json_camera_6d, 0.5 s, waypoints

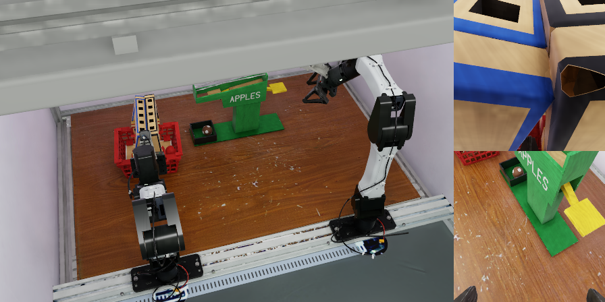R 265 -195 1409, -69 33 65, 26 -72 64, 90. L -245 9 1369, -17 -44 88, 98 -12 12, 0. Camera 1164, 1 -67 -74
{"right": {"position": [0.265, -0.195, 1.409], "rotation": [-0.678, -0.611, -0.409, 0.263, -0.720, 0.642], "gripper": 0.090}, "left": {"position": [-0.245, 0.009, 1.369], "rotation": [-0.055, -0.889, -0.454, 0.985, -0.124, 0.124], "gripper": 0.000}}

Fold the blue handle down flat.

{"right": {"position": [0.265, -0.196, 1.409], "rotation": [-0.680, -0.611, -0.405, 0.263, -0.719, 0.643], "gripper": 0.090}, "left": {"position": [-0.247, 0.000, 1.364], "rotation": [-0.047, -0.878, -0.477, 0.984, -0.122, 0.127], "gripper": 0.014}}
